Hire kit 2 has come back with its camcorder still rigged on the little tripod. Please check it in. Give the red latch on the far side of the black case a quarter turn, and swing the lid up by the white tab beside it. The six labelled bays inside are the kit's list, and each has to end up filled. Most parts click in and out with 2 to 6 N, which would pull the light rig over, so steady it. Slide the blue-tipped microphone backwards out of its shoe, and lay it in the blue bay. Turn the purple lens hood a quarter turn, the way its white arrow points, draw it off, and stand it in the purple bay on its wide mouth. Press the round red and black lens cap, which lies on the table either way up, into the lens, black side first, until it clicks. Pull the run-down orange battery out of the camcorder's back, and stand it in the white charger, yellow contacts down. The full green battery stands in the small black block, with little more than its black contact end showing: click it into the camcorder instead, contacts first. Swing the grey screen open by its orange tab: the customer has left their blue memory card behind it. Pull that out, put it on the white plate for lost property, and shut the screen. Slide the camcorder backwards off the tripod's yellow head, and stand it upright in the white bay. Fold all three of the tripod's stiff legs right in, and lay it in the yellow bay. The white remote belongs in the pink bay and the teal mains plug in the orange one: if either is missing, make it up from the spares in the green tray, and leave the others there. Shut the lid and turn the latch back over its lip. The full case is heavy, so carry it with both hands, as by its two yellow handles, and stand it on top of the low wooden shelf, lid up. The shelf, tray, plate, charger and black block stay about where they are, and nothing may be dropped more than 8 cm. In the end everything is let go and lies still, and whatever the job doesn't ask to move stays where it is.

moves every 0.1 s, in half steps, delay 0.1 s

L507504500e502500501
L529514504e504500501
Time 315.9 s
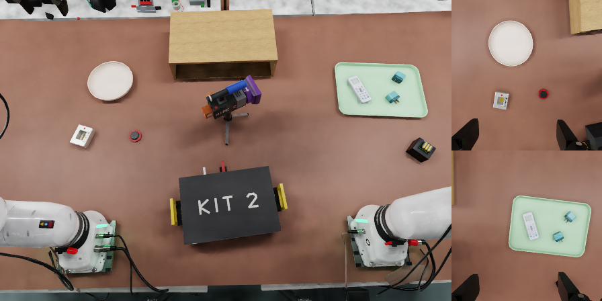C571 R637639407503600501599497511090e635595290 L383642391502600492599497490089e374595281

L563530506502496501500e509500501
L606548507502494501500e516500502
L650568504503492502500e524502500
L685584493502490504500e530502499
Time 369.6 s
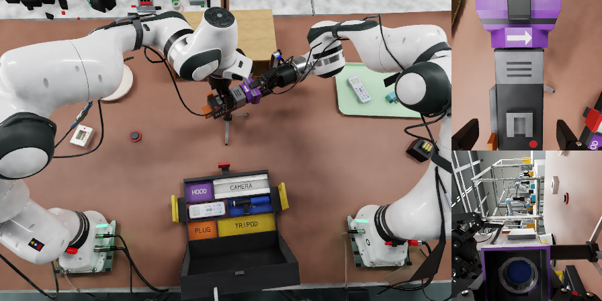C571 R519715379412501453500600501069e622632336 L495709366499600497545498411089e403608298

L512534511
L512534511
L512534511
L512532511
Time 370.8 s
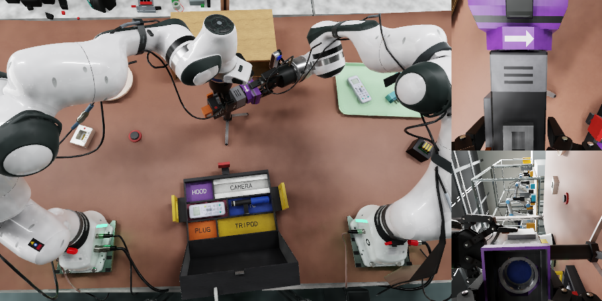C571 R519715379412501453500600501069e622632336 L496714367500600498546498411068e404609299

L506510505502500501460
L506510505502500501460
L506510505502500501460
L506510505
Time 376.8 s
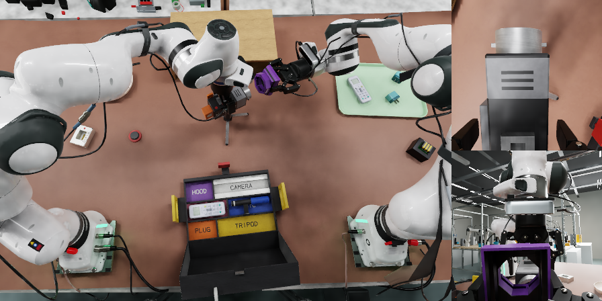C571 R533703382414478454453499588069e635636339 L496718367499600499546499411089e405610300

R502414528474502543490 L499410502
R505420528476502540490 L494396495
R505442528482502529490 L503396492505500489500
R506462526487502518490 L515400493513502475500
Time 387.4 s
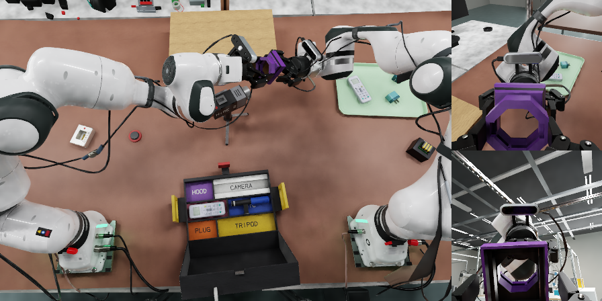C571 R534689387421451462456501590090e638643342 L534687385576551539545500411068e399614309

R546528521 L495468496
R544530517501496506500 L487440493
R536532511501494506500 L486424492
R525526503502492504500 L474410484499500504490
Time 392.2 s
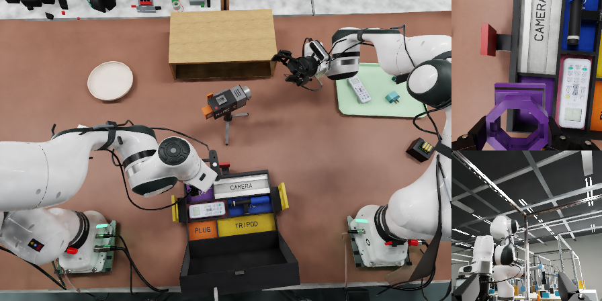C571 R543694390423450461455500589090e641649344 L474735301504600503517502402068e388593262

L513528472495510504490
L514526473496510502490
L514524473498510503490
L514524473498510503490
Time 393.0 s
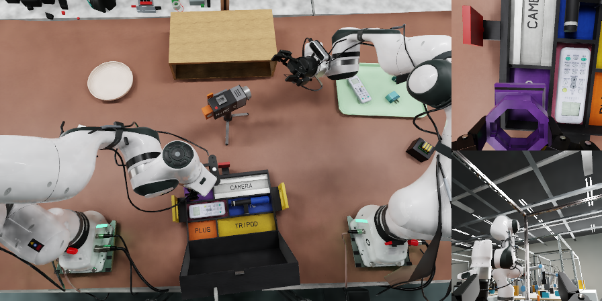C571 R543694390423450461455500589090e641649344 L471739299499600501516501401068e390594265

L523508482498510499490
L523508482498510499490
L522508484498508499490
L520504490
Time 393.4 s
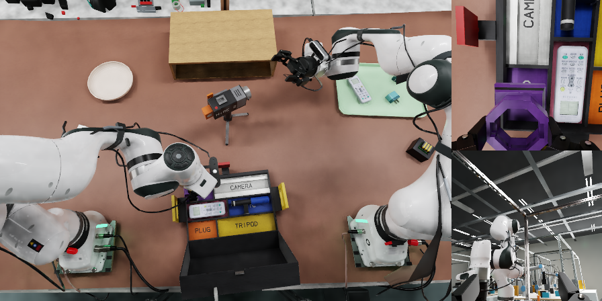C571 R543694390423450461455500589090e641649344 L472740297499600501513501401068e391594266

L517502497
L512500501
L505500504
L500500503
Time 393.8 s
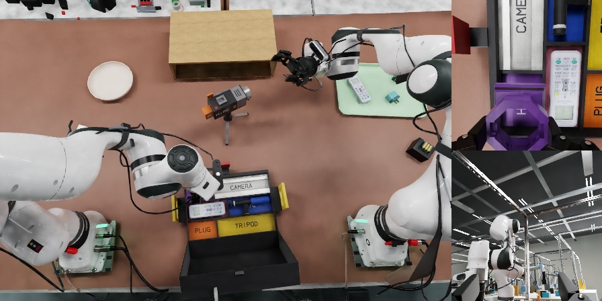C571 R543694390423450461455500589090e641649344 L474741296500600500511500401068e392594267

L496498505
L496498505
L496498505
L496498505
L496498505
L496498505
L498498503
L498498503
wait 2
L494510495
L491520489501498498490
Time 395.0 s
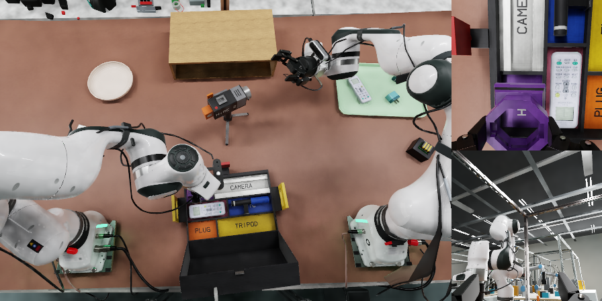C571 R542694390423450461455500589090e641649344 L475741296500600500512500401068e392594268

L489528487
L491536486501498498490
L493538485
L498540489
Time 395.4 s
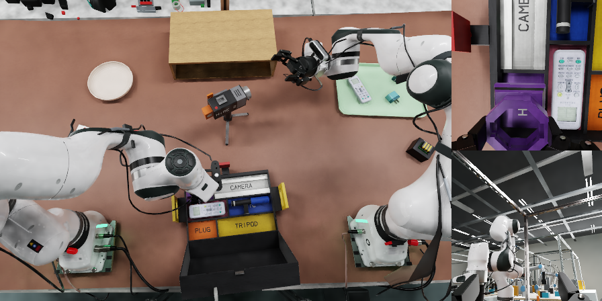C571 R542694390423450461455500589090e641649344 L473743296500600502513502401068e393595269

L500540490
L501540491
L501536491
L503532492
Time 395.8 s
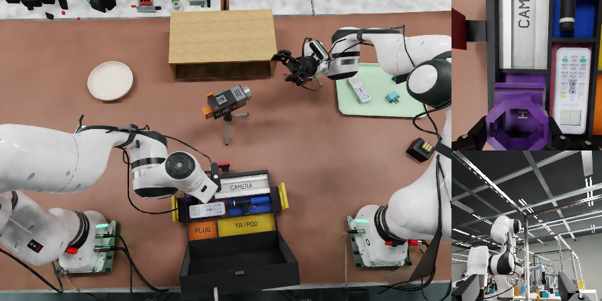C571 R542694390423450461455500589090e641649344 L473748296501600503513503401068e395596273

L506528492
L507526493
L509524491
L509522491
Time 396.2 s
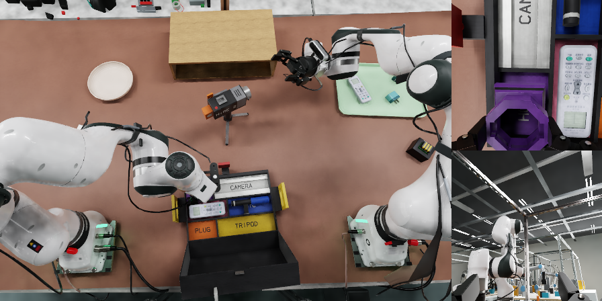C571 R542694390423450461455500589090e641649344 L472750297501600503513503401068e396597276

L510522493
L510522493
L511522495
L511520495
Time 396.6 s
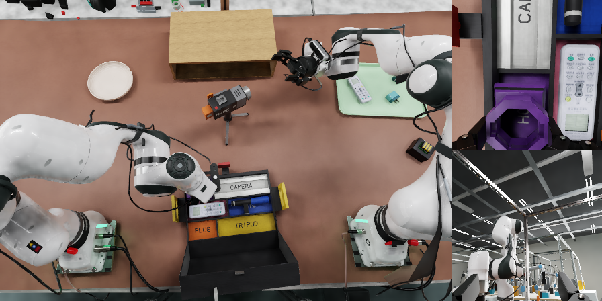C571 R542694390423450461455500589090e641649344 L472752297501600503513502401068e398598278

L511518495
L510514497
L508510496
L508508496
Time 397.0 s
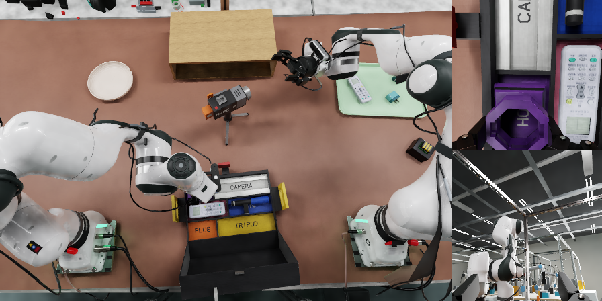C571 R542694391423450461455500589090e641649344 L473753297501600502513502401068e399598279

L508508496
L508508496
L508508496497500500515
L506506495497500500515
L504504495500500500515
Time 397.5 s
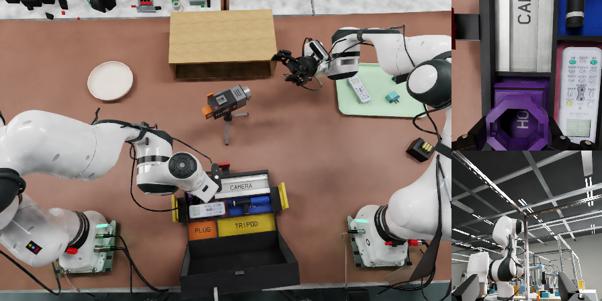C571 R542694391423450461455500589090e641649344 L473754297501600502513501401071e399599280

L501502496500502500508
L498500496
L498500496
hold
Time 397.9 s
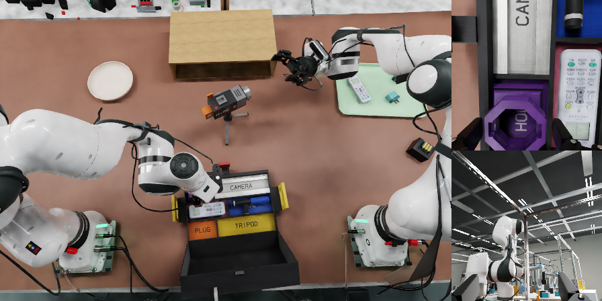C571 R542694391423450461455500589090e641649344 L474754297501600501513501401083e400599281

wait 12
L499488504
L499478509
L499454509
L497430510
L476422527502488501500
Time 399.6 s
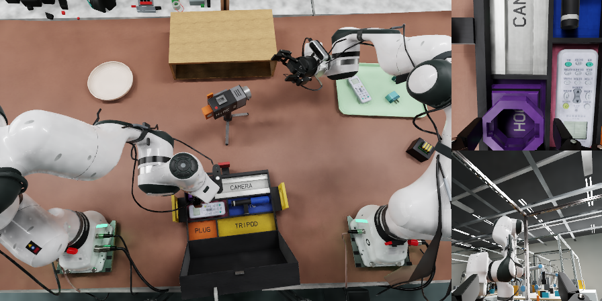C571 R542694391423450461455500589090e641649344 L475753296501600500512500401083e399599279

L452424542503480502500
L433442553503472502500
L421462554500468503500
L420476553500466503500
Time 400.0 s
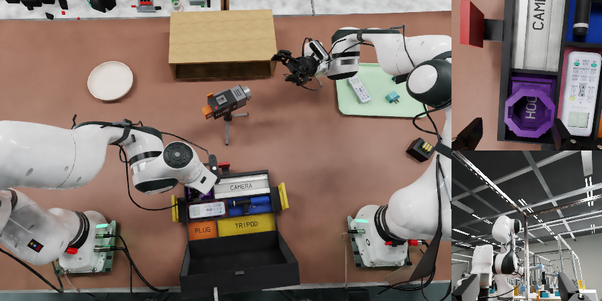C571 R542694391423450461455500589090e641649344 L470744302502600501523501403083e393595271

L421484552499466502500
L424486551499466502500
L427484551497466500500
L429484550497466500500
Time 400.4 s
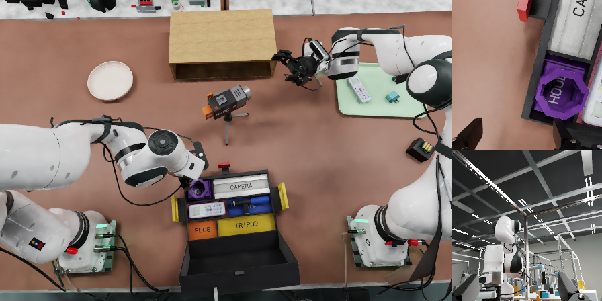C571 R542694391423450461455500589090e641649344 L461744309501600501536501407083e389594268

L429482550498464499500
L429482550498464499494
L431482549500464500494
L431482549500464500494
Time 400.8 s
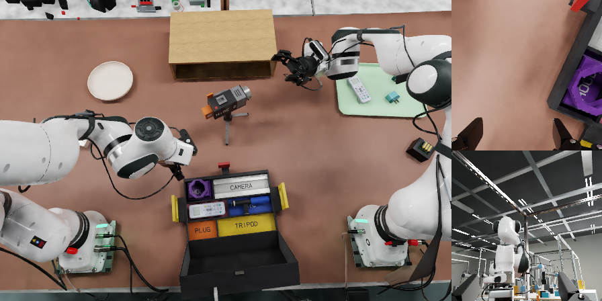C571 R542694391423450461455500589090e641649344 L452744317501600501551500414079e387593267

L432482547498464499500
L431482544497462500500
L431482544497462500500
L431482544497460500500
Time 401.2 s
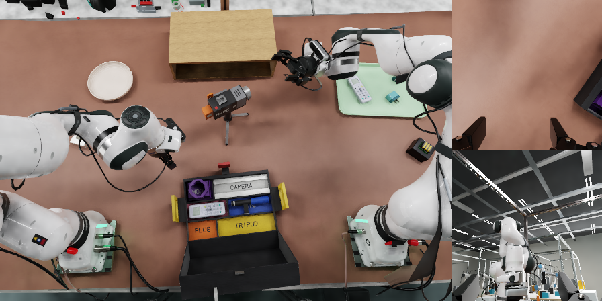C571 R542694391423450461455500589090e641649344 L442743325501600501564500423076e384593266

L432482543497460500500
L432484543497462500500
L432484543497462500500
L432484543497462500500
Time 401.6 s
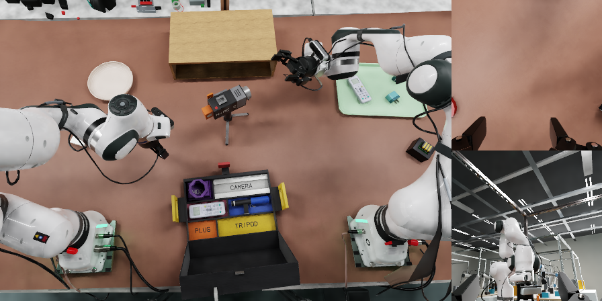C571 R542694391423450461455500589090e641649344 L432743334500600500577500436076e383593267

L432482543497462500500
L433482545497462500500
L435480546497462500500
L435480549499462502500
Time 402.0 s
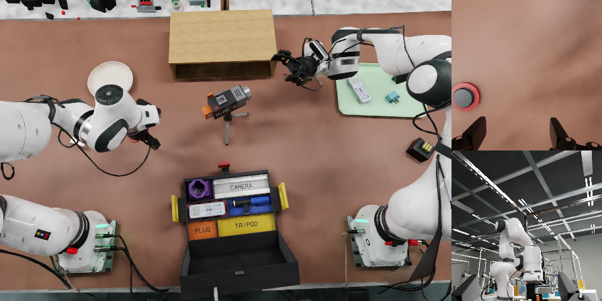C571 R542694391423450461455500589090e641649344 L424742340501600500586499449076e381593268

L437480550499464502500
L454482536499474502500
L457484533496476502500
L461486531496478502500
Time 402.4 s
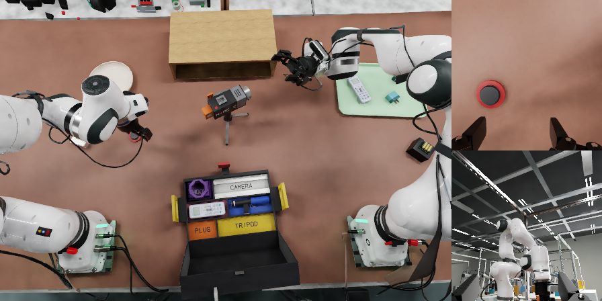C571 R542694391423450461455500589090e641649344 L415741347501600501593499464076e380593270

L461488531496478502500
L470490525496482502500
L472492522496484502500
L477494518496486502500
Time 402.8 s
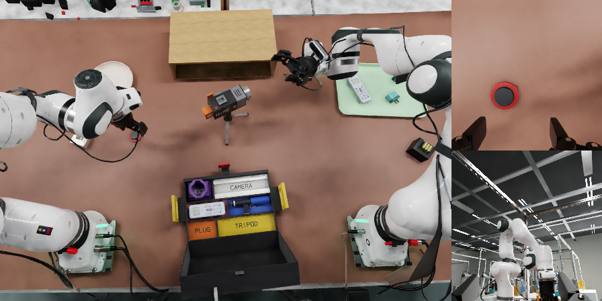C571 R542694391423450461455500589090e641649344 L411740350501600501596499471076e379592270

L479496519496488502500
L479496519496488502500
L479498519496488502500
L479498519496488502500
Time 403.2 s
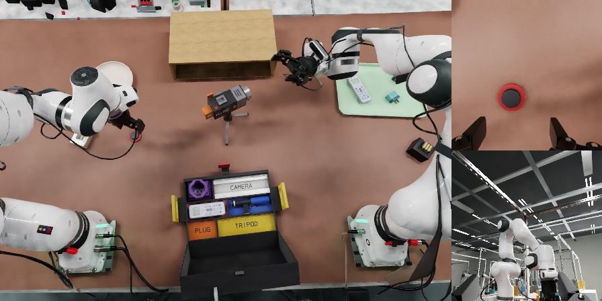C571 R542694391423450461455500589090e641649344 L409740352501600501597499476076e378592270

L480500518493488503500
L484500516493490503500
L489502512494494501500
L493502510494496501500
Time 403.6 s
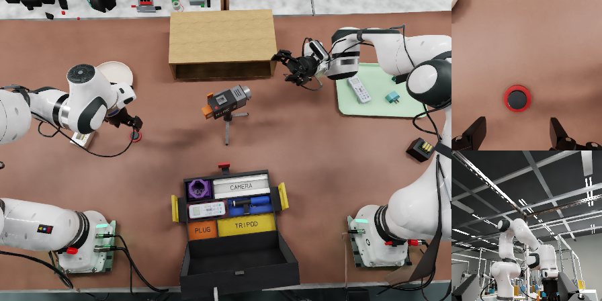C571 R542694391423450461455500589090e641649344 L406739353501600501598499480076e378592270

L495504506494496501500
L497504508494496501500
L497504508494496501500
L497504508
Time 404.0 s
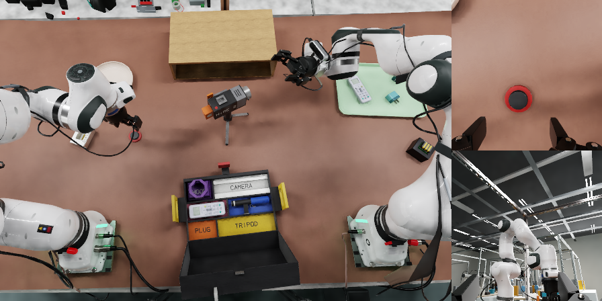C571 R542694391423450461455500589090e641649344 L406739354501600501598499480076e378593271

L498504506
L500502503
hold
hold
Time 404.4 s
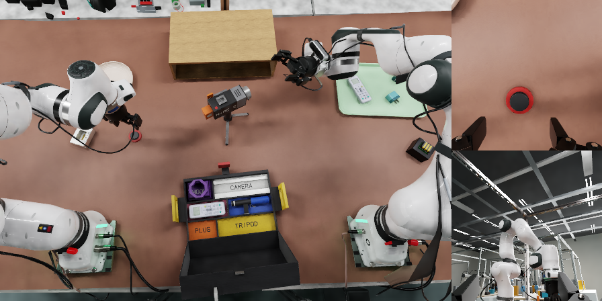C571 R542694391423450461455500589090e641649344 L406740355501600499598499482076e378593273

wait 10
L497520498
L494544498
L494566498
L494586501
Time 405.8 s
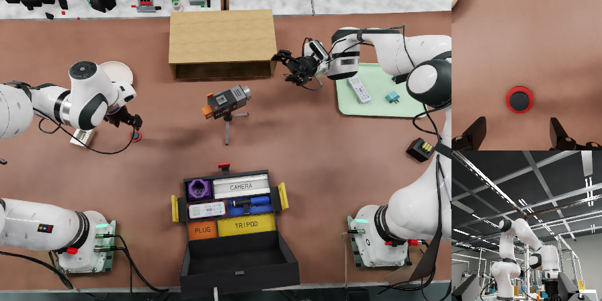C571 R542694391423450461455500589090e641649344 L405741354500600499598500481076e378593274

L496594502
L496592505
L495580506
L497558508
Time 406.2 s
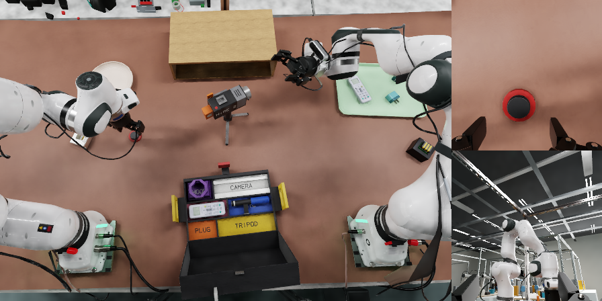C571 R542694391423450461455500589090e641649344 L405751353500600499598500481076e379595283

L497546510
L501538513
L501536513
L501532513
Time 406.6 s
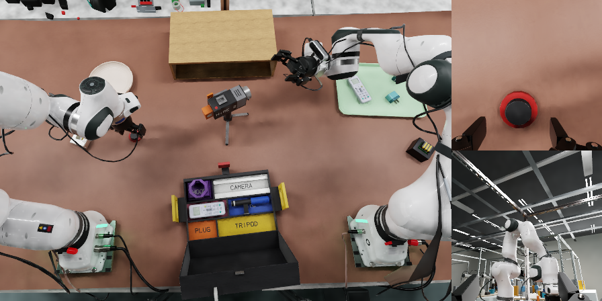C571 R542694391423450461455500589090e641649344 L404756353500600499598500481076e380597289

L502534511
L502536511
L502538511
L503538510
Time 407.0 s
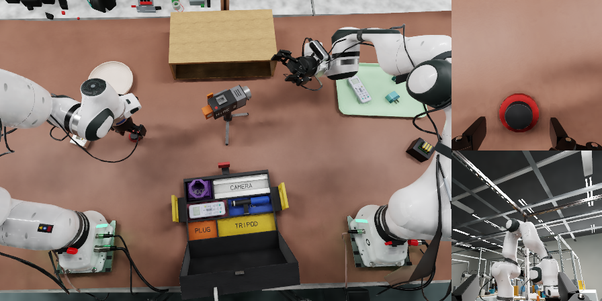C571 R542694391423450461455500589090e641649344 L404759353500600499598500481076e380598291

L505532511
L506526509
L506522509
L506518509
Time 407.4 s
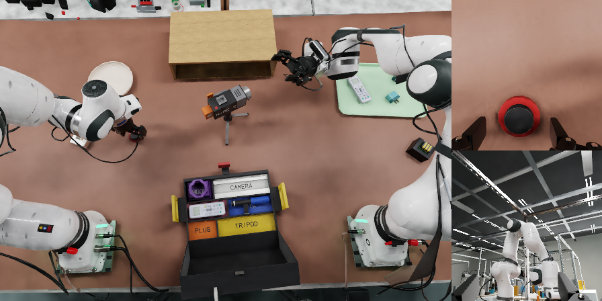C571 R542694391423450461455500589090e641649344 L404761353500600498598499482076e380599294

L504518508
L504518508
L504518508
L504514505
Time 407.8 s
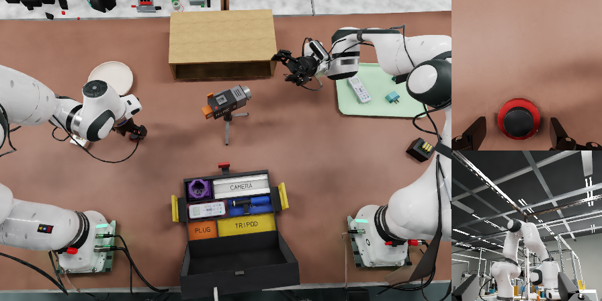C571 R542694391423450461455500589090e641649344 L404761354500600499598499482076e380600295

L502508504
hold
hold
L498494499
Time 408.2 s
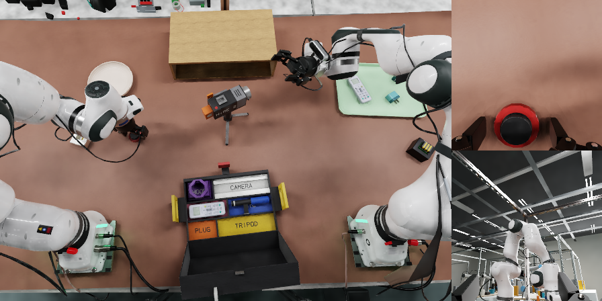C571 R542694391423450461455500589090e641649344 L405764354501600499598499482076e381601297

L498494499
L498494496
L498494496
L498494496
L498494496
L498494496
L498494496
L498494496502500501460
L498494496502500501460
L498494496502500501460
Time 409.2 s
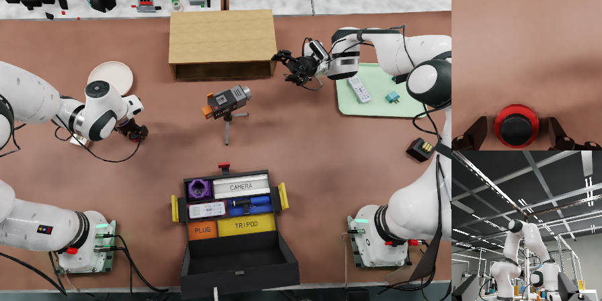C571 R542694391423450461455500589090e641649344 L405763355501600499598499482066e381601297

L498496496500500500460
L500498497500500500460
L498500499500500500460
L500500500500500500460
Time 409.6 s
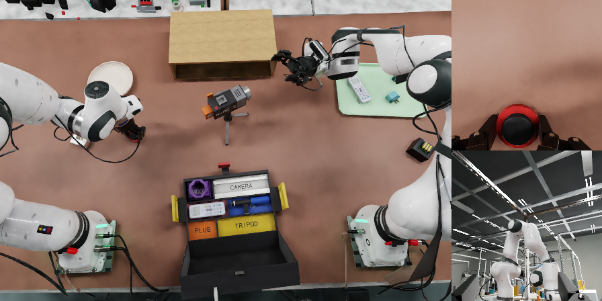C571 R542694391423450461455500589090e641649344 L405763354500600499598500482051e381601296

hold
hold
hold
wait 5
R484488491507498487487 L506474502501498498490
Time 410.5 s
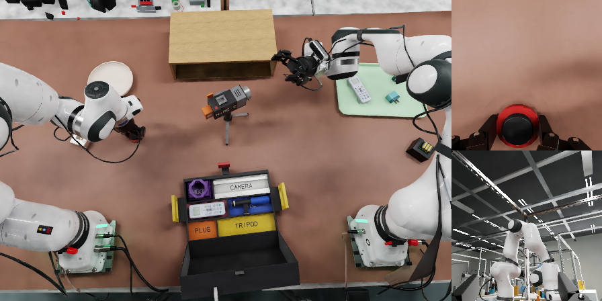C571 R542694391423450461455500589090e641648344 L405763354500600499598500482051e381600295

R468476482512498477487 L512448504
R456466476517498466487 L534428505503496490490
R446460469522500459500 L552418503502494484490
R446460459523500455500 L563416501504496481490
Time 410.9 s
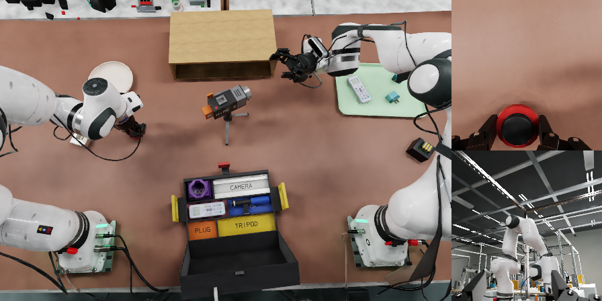C571 R539692391420455459454500589077e640645343 L408757356503600501599497484051e381599291

R462474458520500462500 L542440496503498485490
R468480455517500463500 L542446496502496484490
R473488456517500463500 L547448499501496481490
R472490457518500461500 L559442503502494480490
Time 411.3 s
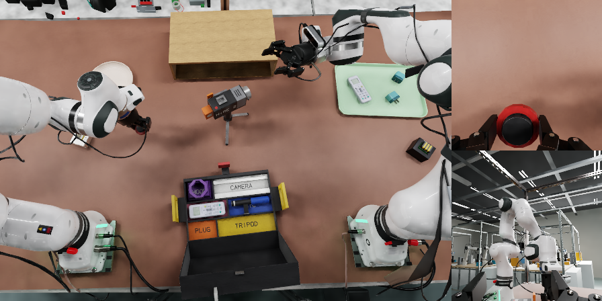C571 R532684388415472456454499589077e636631337 L418746357513599505598488487051e381595281

R478494462516500464500 L550452502503496482490
R478492462517500466500 L558446505502496480490
R480494463517500466500 L567442506502496477490
R479494465518502464500 L577436509503496475490
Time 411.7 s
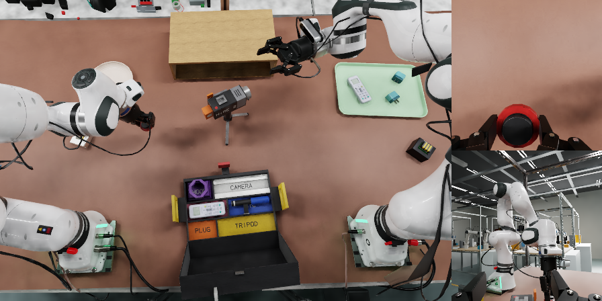C571 R527681385413485454453500588077e633623331 L425739358521597509597480490051e381594275

R485498467515502469500 L569446507502498480490
R494504471512502477500 L571444507501498478490
R505510476508500481500 L575442509502498477490
R510518483506502485500 L582436512503496472490
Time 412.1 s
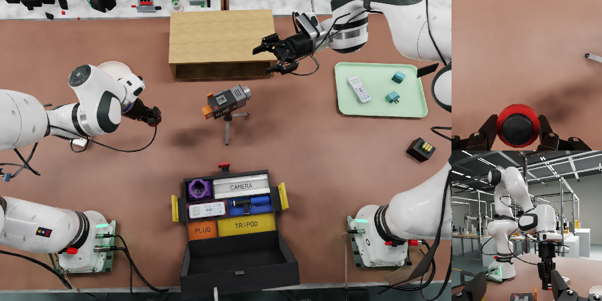C571 R523678383412494453453500588077e631618327 L433732359529595511596472492051e381593270

R512520487505502489500 L569446510502498477490
R511520488505502489500 L572444510503498475490
R511518488505502489500 L573440511501496474490
R509512487506500492500 L581434514502496470490
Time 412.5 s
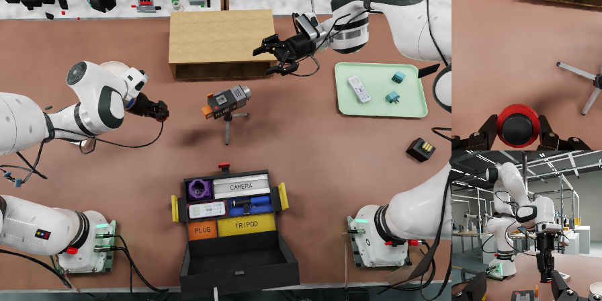C571 R524679383411496454454501589077e631617326 L442724361539591515592462494051e381592267

R507506490505500494500 L569446513501498474490
R503500492 L571444514501498474490
L574442517503496472490
L583436518503496468490
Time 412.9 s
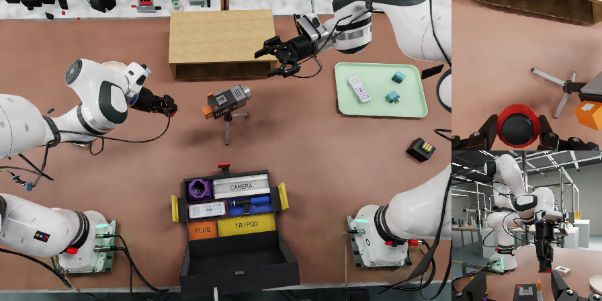C571 R525680381411500454454501589077e631615324 L451716362548586518587451496051e380592264

R497504500 L570446516503498472490
R499504502 L572446517503498472490
R498504503 L575444519502496470490
R498502503 L584436521505496466490
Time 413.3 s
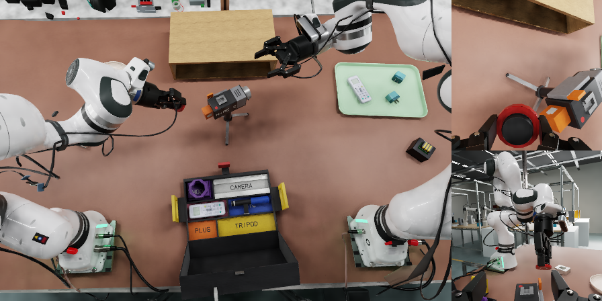C571 R525680381411501454454501589077e631614323 L461708363558579521580441498051e380592264

R498502503 L570448519503496472490
R498502503 L574448521504496471490
R499502504 L577448523502496467490
R499502504 L587444526504496464490
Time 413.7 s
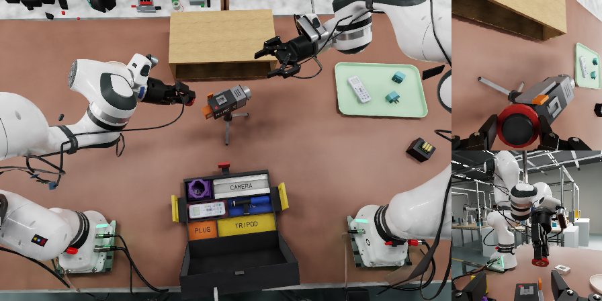C571 R525680381411501454454500589077e631615323 L470699364568569524572430499051e380592263

R499502504 L568460525503498472490
R499500504 L572464530501496471490
R498500503 L580466533502496467490
R499498504 L574474534502496470490
